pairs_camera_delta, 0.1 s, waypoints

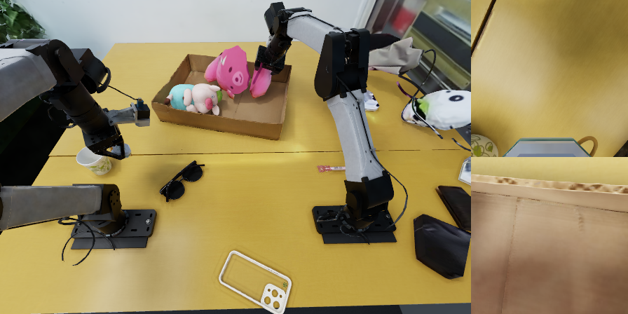R 106 -333 827, -24 21 95, 95 24 19, 51. L -301 -19 542, 6 57 82, 52 68 -52, 44. Camera 551, 0 -60 -80

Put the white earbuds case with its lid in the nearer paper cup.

R: position x=+0 y=+9 z=+10 rotation rx=-0.2 ry=+0.1 rz=-0.1 grip=-40 | L: position x=-5 y=-2 z=+0 rotation rx=+0.5 ry=+0.8 rz=+0.3 grip=-10
